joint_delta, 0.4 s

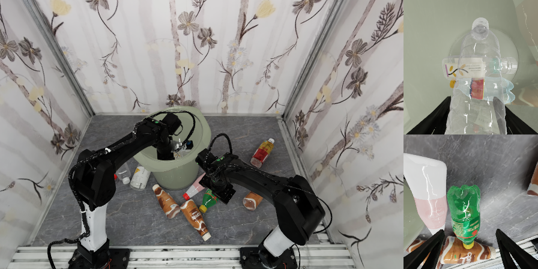R joints 41 91 63 -57 4 79, 225 -121 80, 10 0 -100, -63 -78 -6, 83. L joints -31 116 101 -64 -1 48, 377 84 114, 19 -6 -98, -97 -17 -17, 68. Camera -128 -40 869, 64 -3 -77, -1 -100 2

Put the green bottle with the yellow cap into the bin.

R497552426634447476501 L506432533475556441501
